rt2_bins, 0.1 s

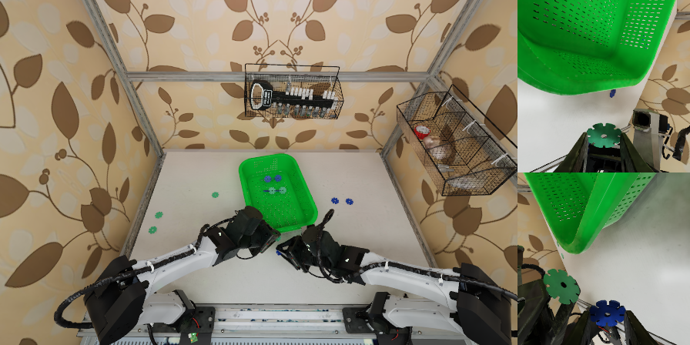R 182 -12 115, 36 68 -64, -37 -52 -77, 31. L 222 12 137, 33 -68 -65, 36 -55 76, 31. Camera -114 63 882, 64 0 -77, 0 -100 0

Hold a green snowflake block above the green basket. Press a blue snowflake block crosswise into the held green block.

0 128 128 128 128 128 128 200 128 128 127 129 128 129 201
